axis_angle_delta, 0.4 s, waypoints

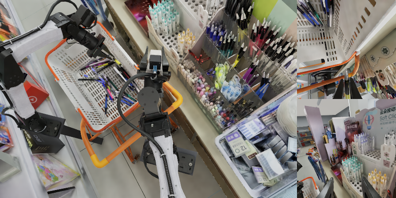R 304 -211 327, 98 17 11, 19 -97 -15, 42. L 356 27 115, -9 -64 -77, 84 -46 28, 8. Camera -11 -356 907, 25 20 -95, 25 -96 -14

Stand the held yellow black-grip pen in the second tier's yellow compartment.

right position: -1.7 9.9 -5.8; rotation: -0.23 -0.34 0.91 20.4; gripper: 4.2
left position: 0.1 -3.9 5.7; rotation: -0.94 0.32 -0.07 24.9; gripper: 0.0
